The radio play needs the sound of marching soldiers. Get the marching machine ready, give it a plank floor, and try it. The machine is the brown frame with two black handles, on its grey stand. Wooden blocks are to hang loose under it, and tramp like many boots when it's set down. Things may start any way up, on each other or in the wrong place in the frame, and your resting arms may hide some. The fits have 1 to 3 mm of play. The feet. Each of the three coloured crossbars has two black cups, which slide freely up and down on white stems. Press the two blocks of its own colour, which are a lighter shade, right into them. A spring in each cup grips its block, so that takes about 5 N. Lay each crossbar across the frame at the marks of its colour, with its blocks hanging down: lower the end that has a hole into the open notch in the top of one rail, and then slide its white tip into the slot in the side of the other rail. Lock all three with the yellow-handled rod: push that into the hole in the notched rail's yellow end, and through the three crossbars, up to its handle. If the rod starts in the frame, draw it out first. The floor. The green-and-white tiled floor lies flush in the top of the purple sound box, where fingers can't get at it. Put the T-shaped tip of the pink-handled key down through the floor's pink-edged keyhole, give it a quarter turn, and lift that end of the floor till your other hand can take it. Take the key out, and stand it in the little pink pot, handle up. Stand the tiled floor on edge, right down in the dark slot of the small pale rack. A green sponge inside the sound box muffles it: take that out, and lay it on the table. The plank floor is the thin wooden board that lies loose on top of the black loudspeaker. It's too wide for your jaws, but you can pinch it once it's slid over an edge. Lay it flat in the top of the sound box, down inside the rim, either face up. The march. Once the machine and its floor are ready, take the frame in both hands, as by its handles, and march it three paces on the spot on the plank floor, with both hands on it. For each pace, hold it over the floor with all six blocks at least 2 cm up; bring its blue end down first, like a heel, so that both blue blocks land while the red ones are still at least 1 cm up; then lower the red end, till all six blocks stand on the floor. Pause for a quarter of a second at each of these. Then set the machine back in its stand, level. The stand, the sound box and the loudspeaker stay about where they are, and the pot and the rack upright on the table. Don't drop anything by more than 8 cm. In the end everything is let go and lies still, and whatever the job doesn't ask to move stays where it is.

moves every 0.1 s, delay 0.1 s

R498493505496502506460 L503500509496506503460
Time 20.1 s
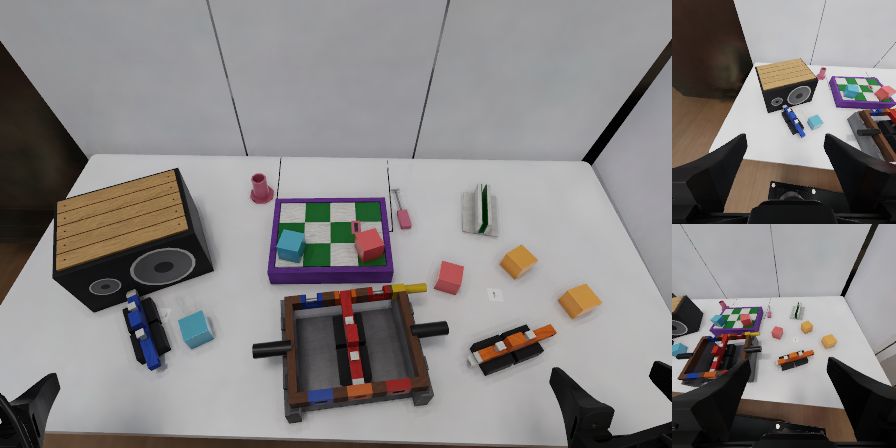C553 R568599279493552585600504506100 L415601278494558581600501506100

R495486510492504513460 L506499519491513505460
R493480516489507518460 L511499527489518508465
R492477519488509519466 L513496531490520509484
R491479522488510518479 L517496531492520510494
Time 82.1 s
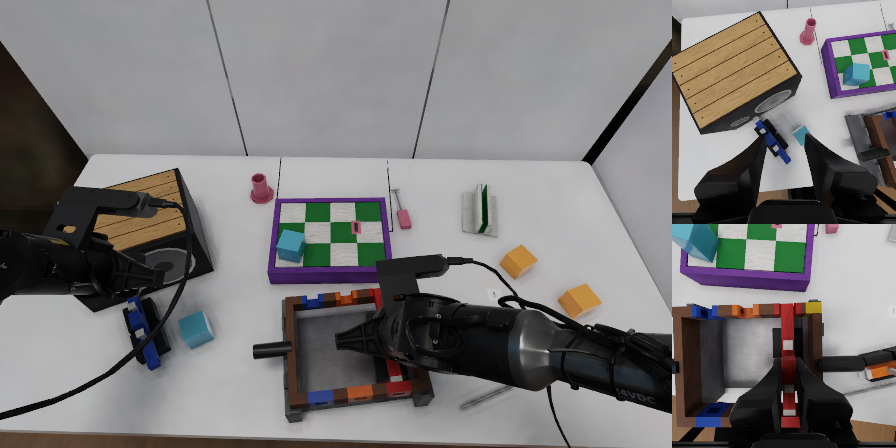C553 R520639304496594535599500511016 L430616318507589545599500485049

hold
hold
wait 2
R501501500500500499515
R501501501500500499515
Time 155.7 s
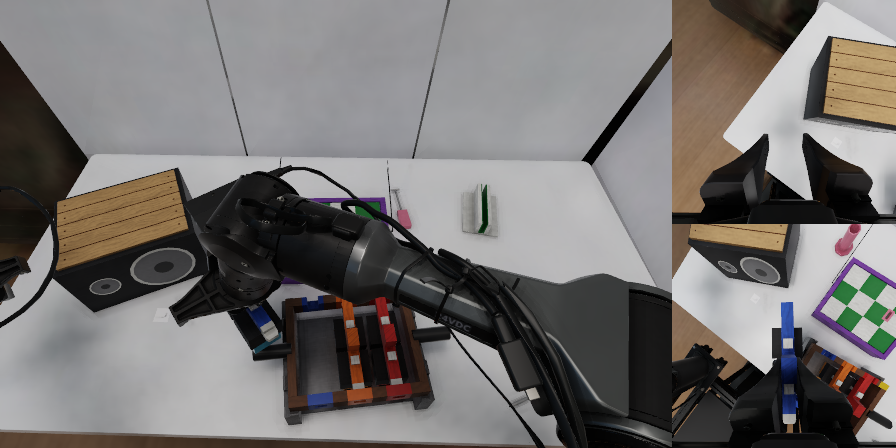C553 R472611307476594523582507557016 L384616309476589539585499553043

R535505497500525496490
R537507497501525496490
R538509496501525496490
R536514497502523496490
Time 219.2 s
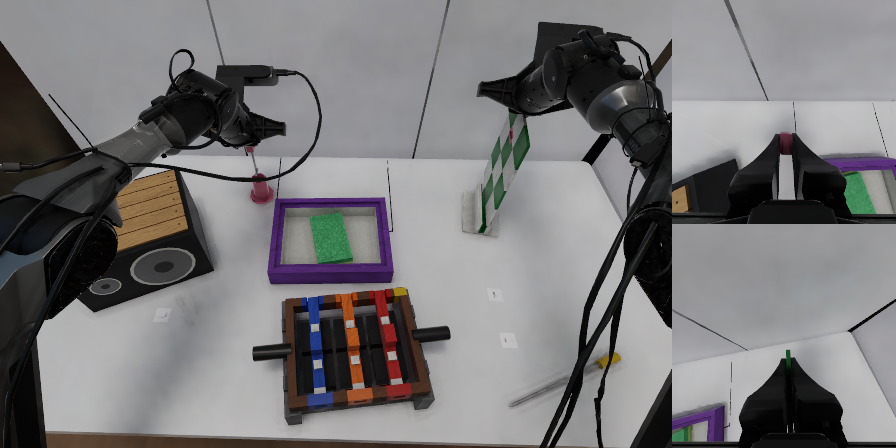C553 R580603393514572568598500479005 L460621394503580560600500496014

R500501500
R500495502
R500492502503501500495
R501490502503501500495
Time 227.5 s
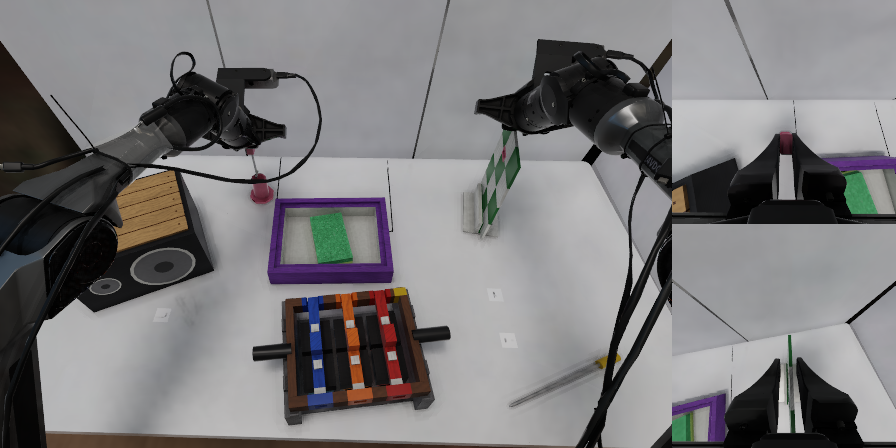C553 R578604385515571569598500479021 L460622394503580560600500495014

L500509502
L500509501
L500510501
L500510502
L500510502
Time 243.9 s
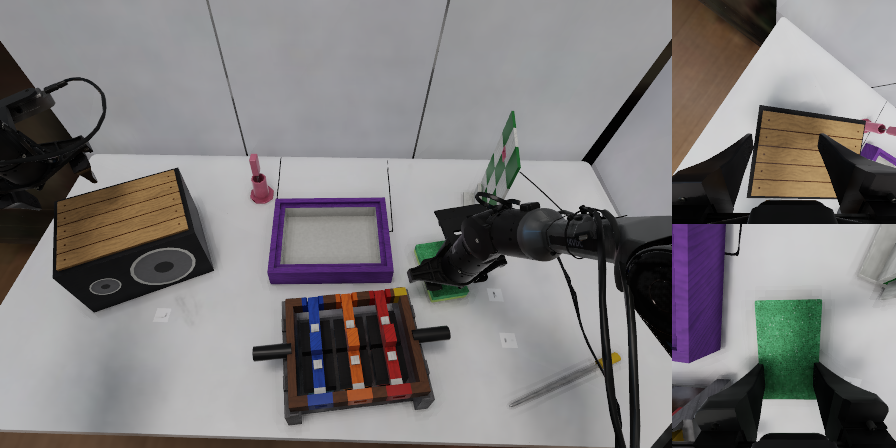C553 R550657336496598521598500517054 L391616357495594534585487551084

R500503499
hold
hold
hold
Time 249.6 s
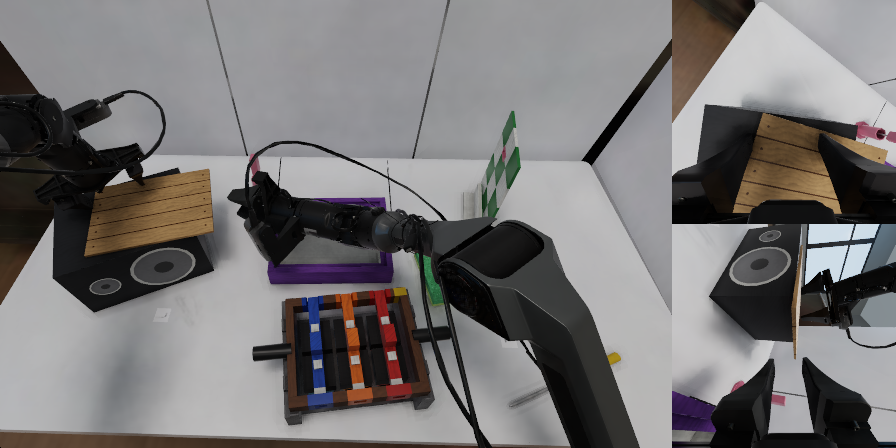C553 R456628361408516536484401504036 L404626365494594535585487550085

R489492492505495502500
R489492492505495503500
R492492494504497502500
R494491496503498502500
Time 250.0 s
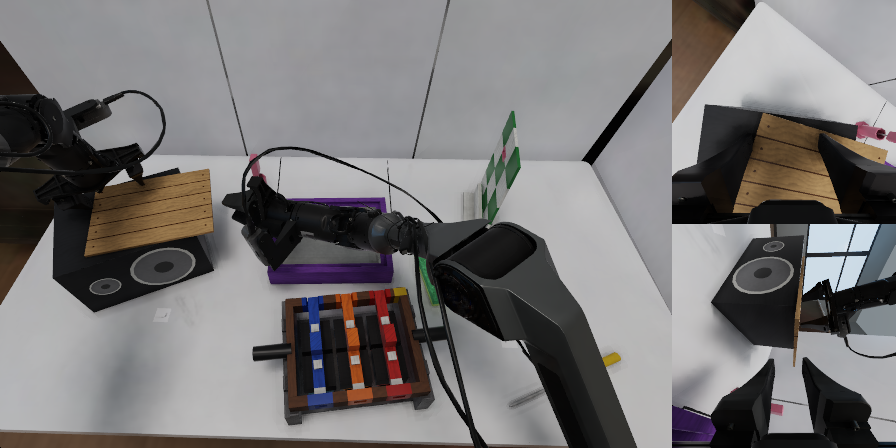C553 R453629358406515532484401499036 L404626365494594535585487550085

R495490498502499502500
R496491498502499502500
R496490499502499502500
R496490499
R497492499
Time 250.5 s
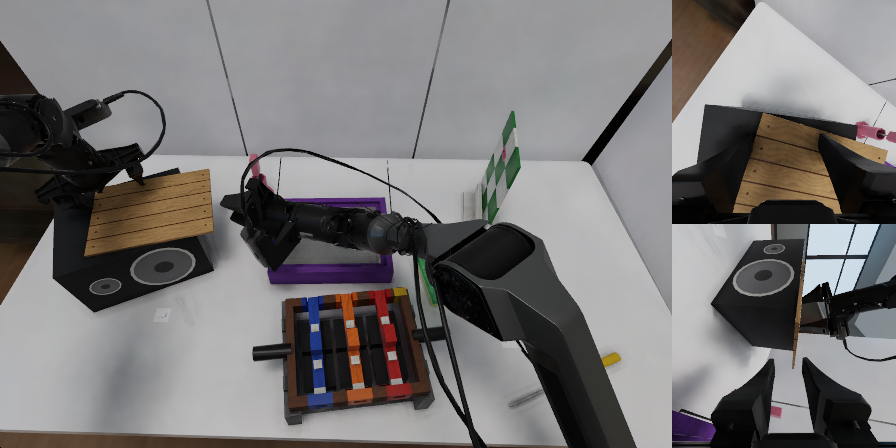C553 R453629358406514531484401498036 L404626365494594535585487550085

R498494499
R499496500
R499497500
R500498500
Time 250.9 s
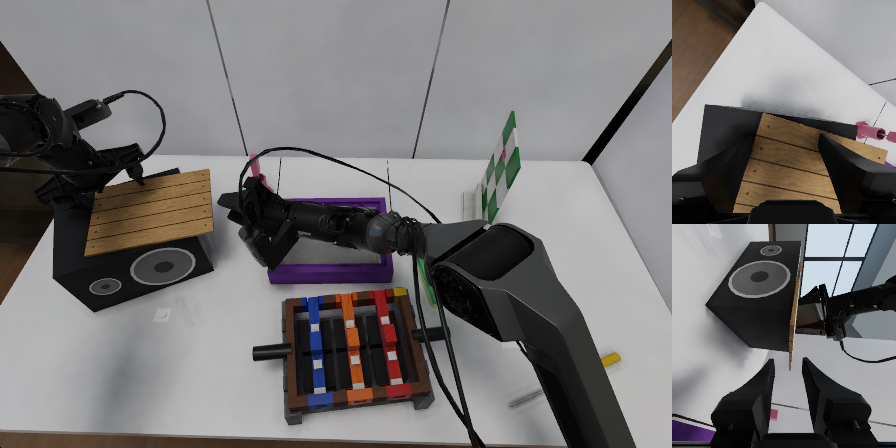C553 R452627357406513531485401497036 L404626365494594535585487550085

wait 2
L499491500501500500500
L498480501
L501473500501501501500
L503466499503503502500
R490500504 L510464492506508504500
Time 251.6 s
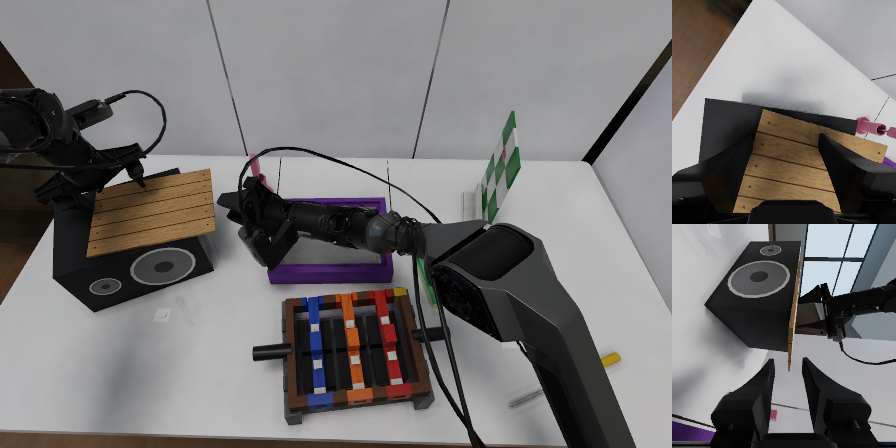C553 R452627357406513531485401496036 L405625363495595530585489551085

R480500507500499500500 L517463484508512505500
R481501506 L512468487508510505500
R483508506498499498500 L513474483508511505500
R484512507497500497500 L514476479508513505500
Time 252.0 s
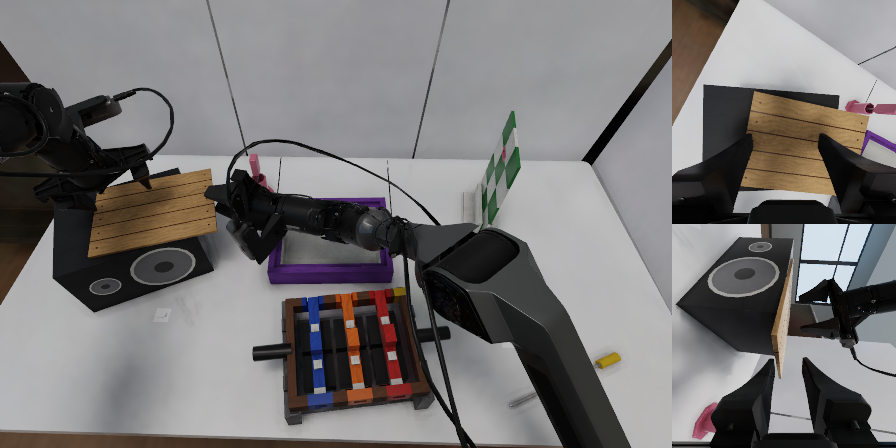C553 R447623359405509529488401493036 L412619357497595531590489542085

R483512509497500498500 L518475475509516506500
R488511507497501498500 L512475485509512505500
R491508505498501498500 L511477484510512505500
R493505505498501497500 L511480479510513505500
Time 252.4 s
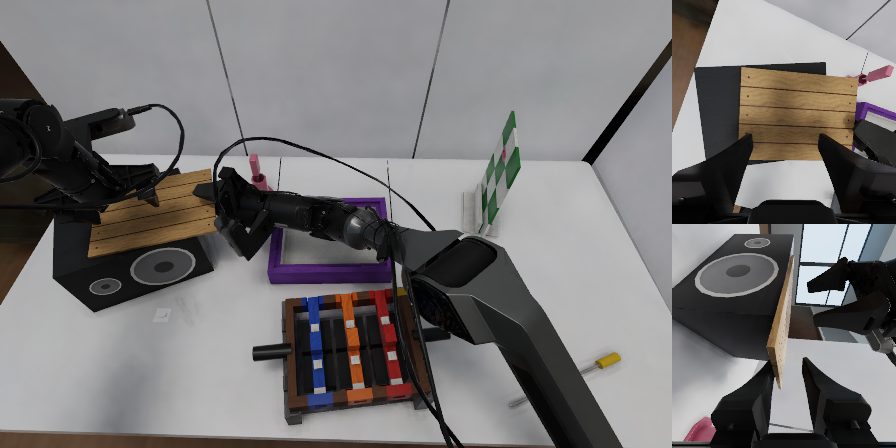C553 R442624360404509528489401494036 L418617348499595532595491529085

R494502506498501497500 L515481473510516506500
R496503505498501498500 L509482483510512505500
R498500504498501498500 L508484482511512505500
R499495503 L508486478511513505500
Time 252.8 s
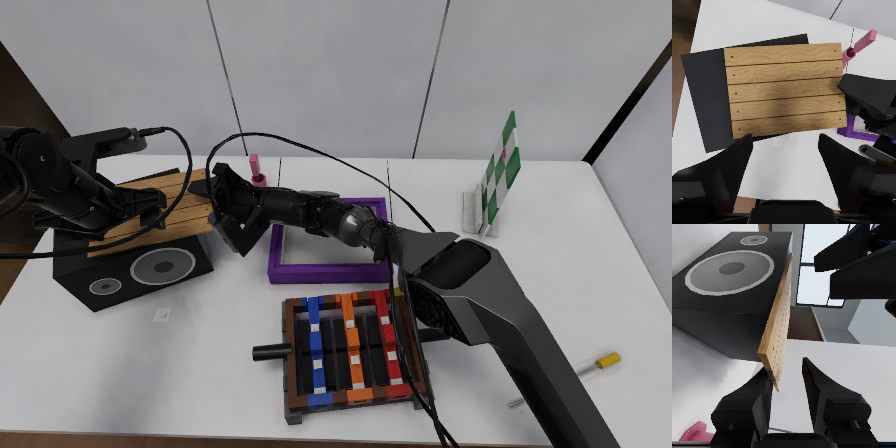C553 R440623361404510527488401494036 L424616338501594534598493517085

R499492503 L510488474511515506500
R500491503 L507487483510512505500
R500492503 L504488487510511504500
R500494503 L502489490510510504500
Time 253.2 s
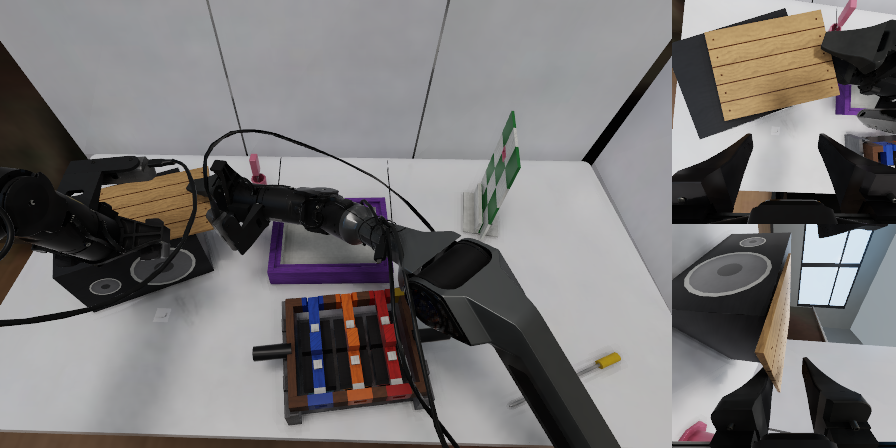C553 R440622361404512527487401496036 L428617327504593536600495502085

R500496503 L501490490510509504500
R500497503 L500490493510508504500
R500497503 L500489496510506503500
R500497503 L499488499509506503500
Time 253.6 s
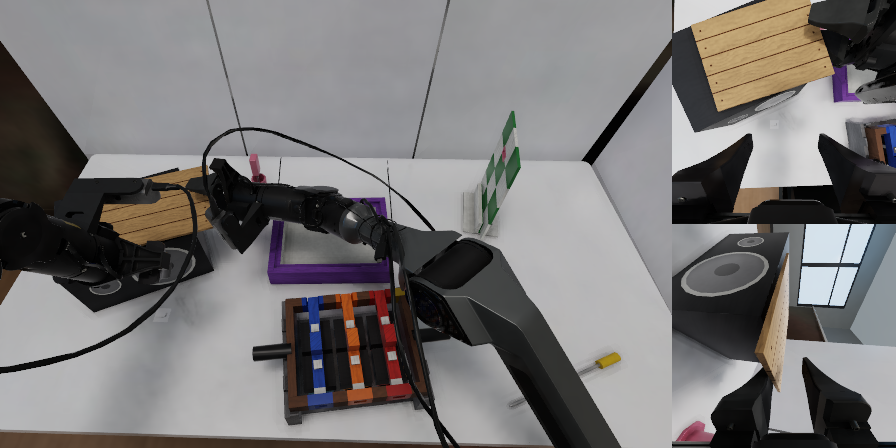C553 R440622361404512527487401496036 L430618321506592538600496494085

R500498503 L498488501509505503500
R500499502 L498488502509505503500
L498488501509504502500
L498488501509505502500
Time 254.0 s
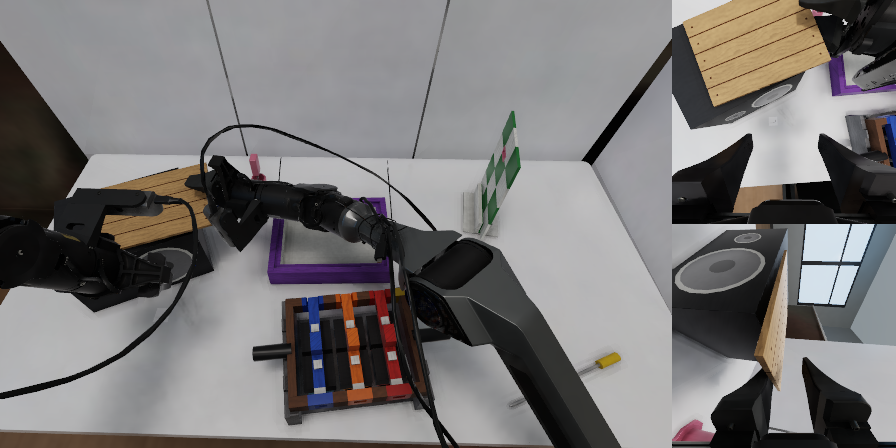C553 R439621362405512528486401496036 L431619318507592538599497490085

L497487504509504502500
R500501500500500500464 L497487507509503502500
R500501500500500500464 L497486509509502502500
R500501500500500500480 L496486509508501502500
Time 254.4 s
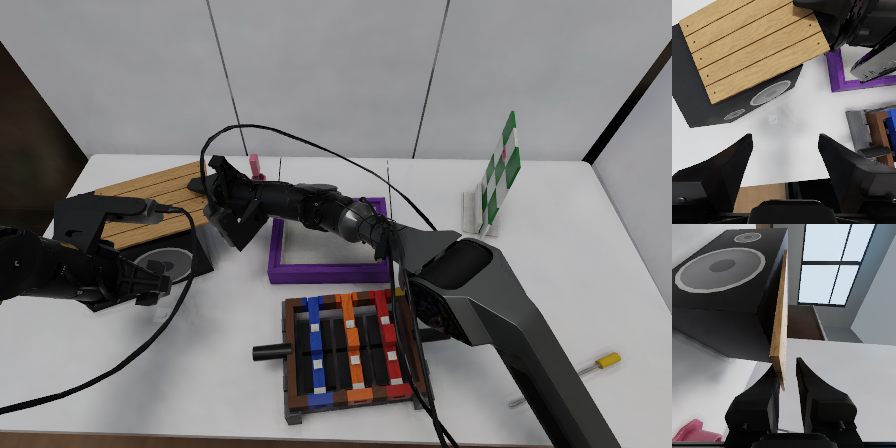C553 R439621362405512528486401496013 L431619316507592539599498487085

R500501500500500500496 L496486509508501501500
L496486509508501501500
L496488508507501501500
L497491506505500501500
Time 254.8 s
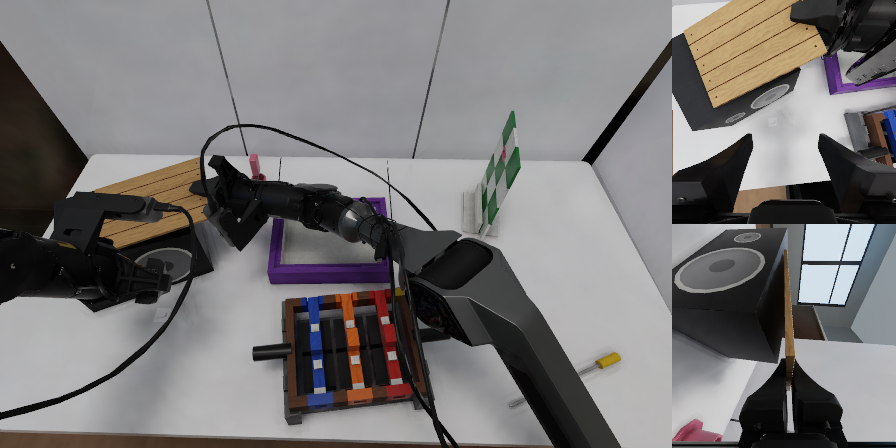C553 R439621362405512528486401496005 L431618317508590542599499485085

L497495504
L499497502
L500498501
hold
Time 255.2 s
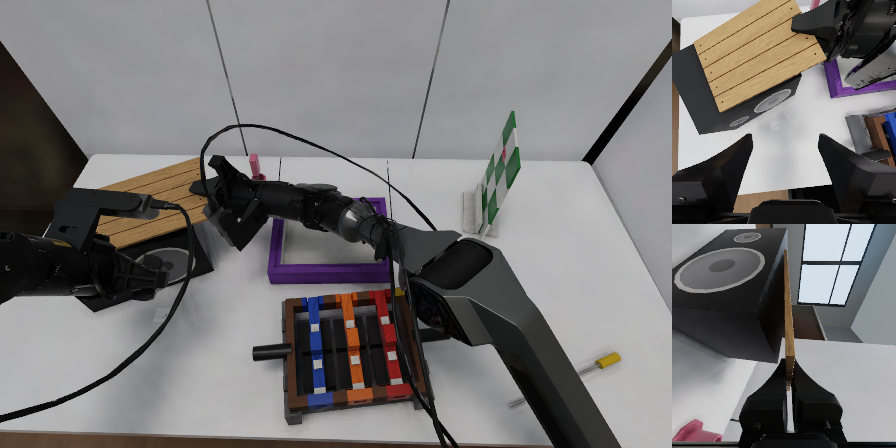C553 R439621362405512528486401496005 L431616318507589545599500485085

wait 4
R501490500
R501481501
R509474506501502499496
R517467510502503499496
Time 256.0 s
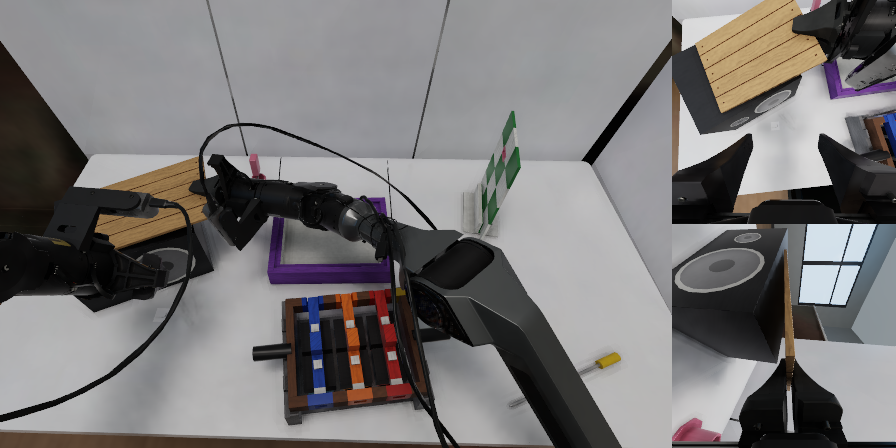C553 R439620362405513528485401496005 L431616318507589545599500485085

R528467515503504499496
R536474518503505498496
R537483519502505498496
R539488516502505497496
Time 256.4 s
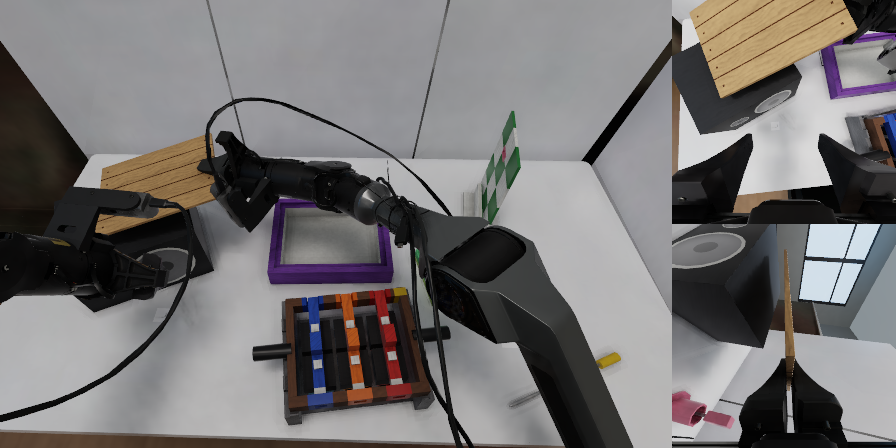C553 R447610366406514532483402492005 L431616318507589545599500485085

R541488513503505496495
R542487510504504496496
R530488507503502498496
R531491505502502498496
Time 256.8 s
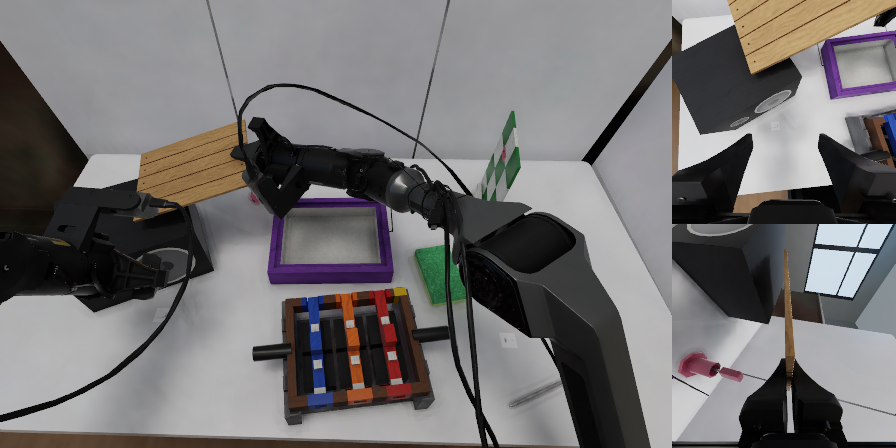C553 R460608371409518539477403490005 L431616318507589545599500485085

R536493502502502497495
R542494501502503495495
R531493501502502497496
R532496500501502497495
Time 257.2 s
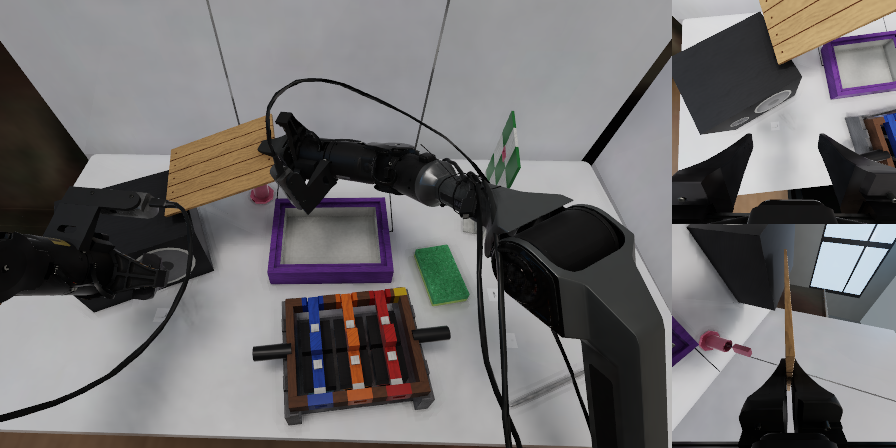C553 R470607372412521542472405489005 L431616318507589545599500485085

R535500497500502497495
R541502494500502495495
R531500495500501497496
R531502494500502497495
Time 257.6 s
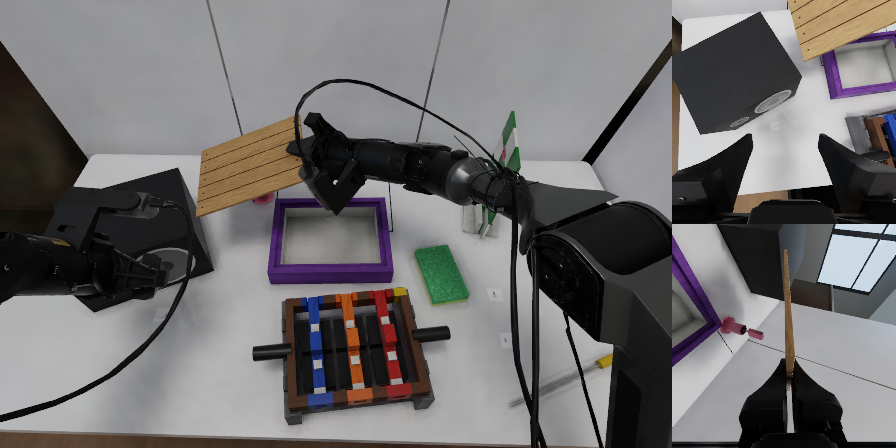C553 R482607372415525546466406490005 L431616318507589545599500485085

R533506491499502496495
R538509488498502495495
R529505491499501497495
R528507489498501497495
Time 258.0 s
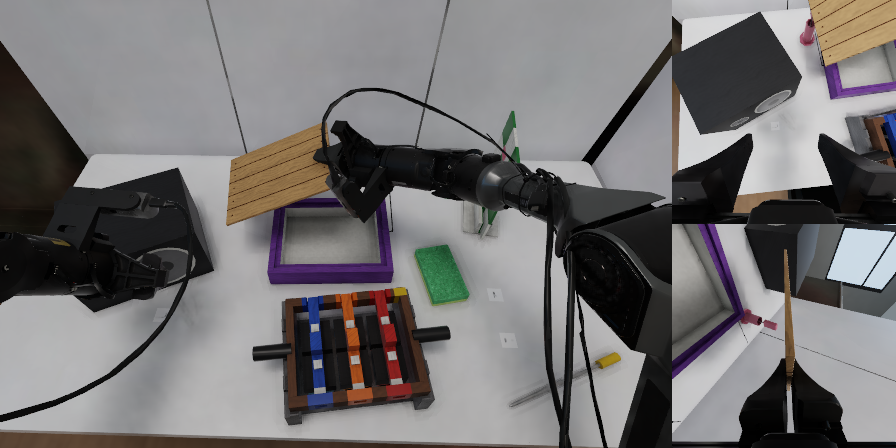C553 R494610370419532549460409492005 L431616318507589545599500485085

R529511485497501497495
R532514482497502497496
R525510486498501498495
R520510488497501498495
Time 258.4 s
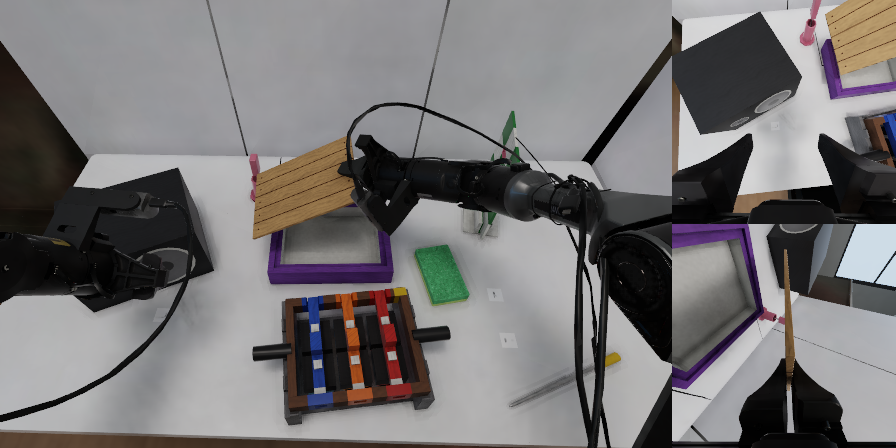C553 R504615365422537550455411495005 L431616318507589545599500485085

R516508490497500500495
R514509489496500500495
R513509490497500500496
R508505492
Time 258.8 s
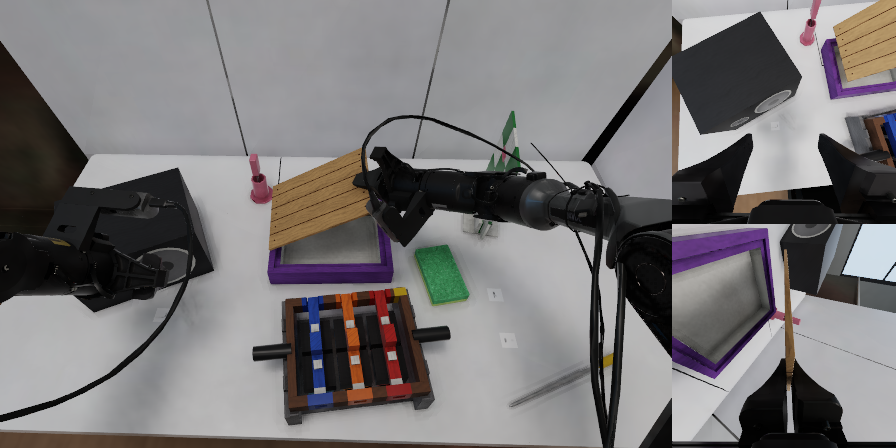C553 R509618363424540550453412498005 L431616318507589545599500485085

R505504494498499501495
R503504496498499501495
R503505496497499502496
R503507496496499501495
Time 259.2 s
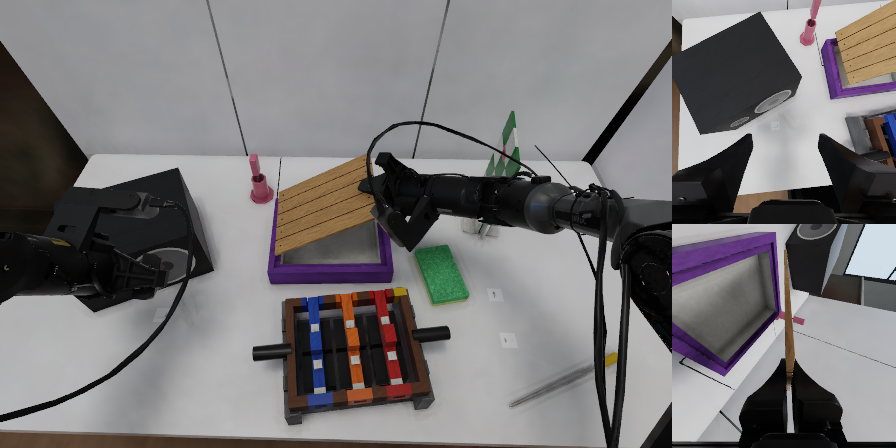C553 R512620362424542550451413500005 L431616318507589545599500485085

R503509496496499501495
R503512496495499501495
R502509496496499502495
R501507496496499502495
